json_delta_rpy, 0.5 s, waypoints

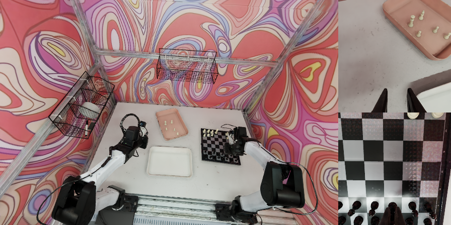R 319 -319 61, 28 -2 -96, -5 -100 0, 7. L 336 218 134, 73 -19 -66, -25 -97 0, 22. Camera -93 53 882, 65 3 -76, 7 -100 3

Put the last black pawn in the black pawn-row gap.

{"right": {"position": {"x": -8.4, "y": 1.2, "z": -15.5}, "rotation": {"roll": 0.6, "pitch": 2.0, "yaw": 0.0}, "grip": 0.03}, "left": {"position": {"x": 0.0, "y": -0.1, "z": 0.0}, "rotation": {"roll": 0.0, "pitch": -0.1, "yaw": -0.1}}}
